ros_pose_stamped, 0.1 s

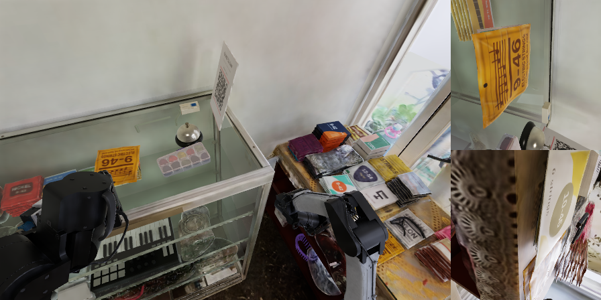R 309 -345 48, 8 -86 -50, 18 -48 86, 28. L 216 304 464, 88 22 -41, 40 9 91, 44. Camera -70 59 862, 69 -2 -73, -3 -100 0
right_pose: {position: {x: 0.3090, y: -0.3448, z: 0.0484}, orientation: {x: 0.859, y: 0.098, z: -0.013, w: 0.502}}
right_gripper: {position: 0.0280}
left_pose: {position: {x: 0.2161, y: 0.3041, z: 0.4641}, orientation: {x: 0.521, y: 0.659, z: 0.430, w: 0.330}}
left_gripper: {position: 0.0442}

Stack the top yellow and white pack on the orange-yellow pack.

right_pose: {position: {x: 0.3113, y: -0.3500, z: 0.0500}, orientation: {x: 0.808, y: 0.079, z: 0.040, w: 0.583}}
right_gripper: {position: 0.0269}
left_pose: {position: {x: 0.2160, y: 0.3043, z: 0.4643}, orientation: {x: 0.521, y: 0.659, z: 0.430, w: 0.330}}
left_gripper: {position: 0.0440}
